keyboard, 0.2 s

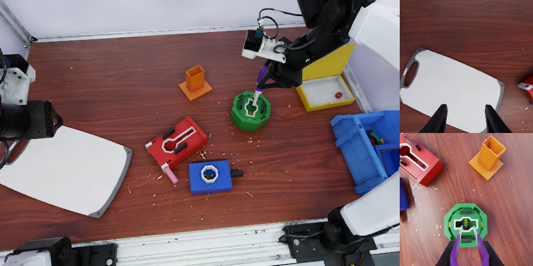R 158 447 370, -49 87 12, 21 -2 98, 30. L -319 420 233, -4 88 47, 100 -1 9, 47. Camera 617, 0 90 44, 100 0 0

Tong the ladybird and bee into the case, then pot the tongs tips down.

R> x2
